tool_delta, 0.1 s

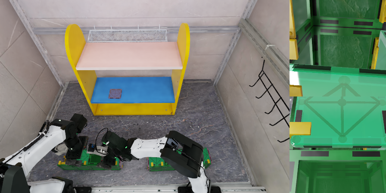R -229 811 280, -74 67 0, 0 0 100, 81. L -317 792 282, 1 99 -10, 0 10 99, 93. Camera 888, -1 77 64, 100 1 0

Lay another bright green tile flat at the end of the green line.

R502499500501501499487 L501505501499501501501
